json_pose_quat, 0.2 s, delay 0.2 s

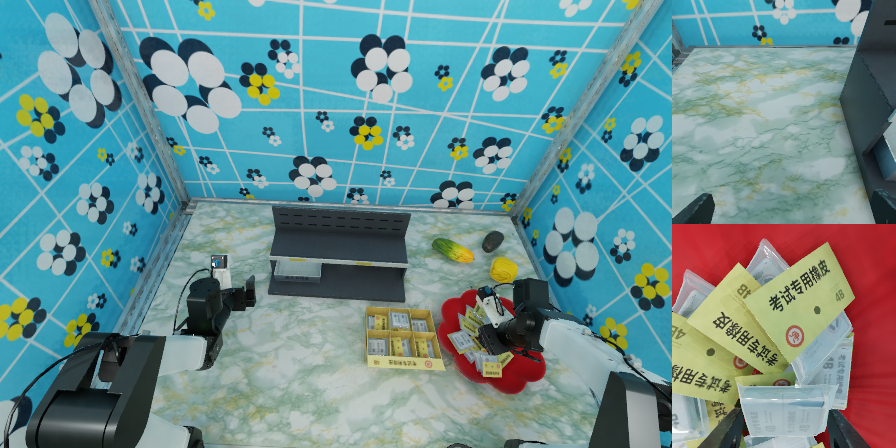R 284 -354 33, 31 -2 -95, 29 -95 12, 51. L 388 304 82, 92 2 -40, 3 -100 1, 93. Camera -51 45 797, 67 0 -74, 3 -100 3
{"right": {"position": [0.284, -0.354, 0.033], "rotation": [0.036, 0.975, 0.154, 0.155], "gripper": 0.051}, "left": {"position": [0.388, 0.304, 0.082], "rotation": [0.003, -0.837, -0.014, -0.547], "gripper": 0.093}}

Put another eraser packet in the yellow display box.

{"right": {"position": [0.282, -0.354, 0.031], "rotation": [0.036, 0.976, 0.154, 0.150], "gripper": 0.040}, "left": {"rotation": [0.002, -0.837, -0.013, -0.547]}}
